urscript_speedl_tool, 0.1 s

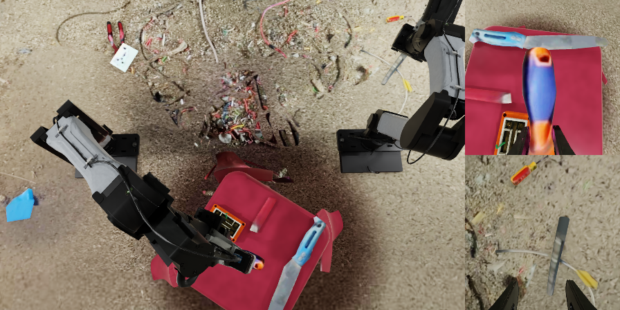R 500 890 516, 18 89 41, 89 2 -45, 45. L -14 686 -39, 56 78 -28, -42 -2 -91, 23. Camera 1019, 0 98 21, 100 0 0

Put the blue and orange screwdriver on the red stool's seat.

speedl(in_tool([0.002, 0.015, 0.058, -0.09, 0.01, 0.20]), a=5) # right
rq_move(128) # right
speedl(in_tool([0.005, 0.025, 0.048, -0.09, -0.05, 0.13]), a=5) # left
rq_move(255) # left
